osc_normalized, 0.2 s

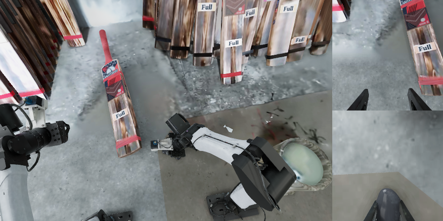R 248 -30 15, 1 42 -91, 100 -7 -2, 30. L 319 333 257, 57 0 -82, 1 -100 0, 58. Camera 65 10 783, 45 -7 -89, -16 -99 0

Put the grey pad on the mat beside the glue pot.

[0.010, -0.012, 0.113, 0.028, -0.056, -0.041, 1.00, 0.000, 0.000, 0.000, 0.000, 0.000, 0.000, -0.22]
